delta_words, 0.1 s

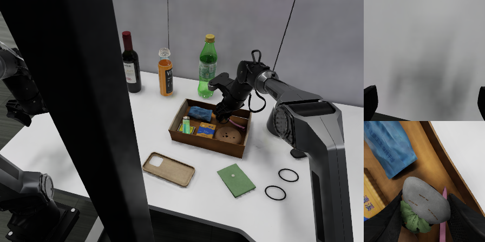R 141 603 646, -20 94 27, 75 -3 66, 41. L -378 522 524, -3 99 16, 100 4 -6, 99. Camera 653, 0 70 71, 100 0 0

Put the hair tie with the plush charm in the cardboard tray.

R left 6 down 11 near 1 ccw 1 tipleft 1 open 18 L right 0 open 1
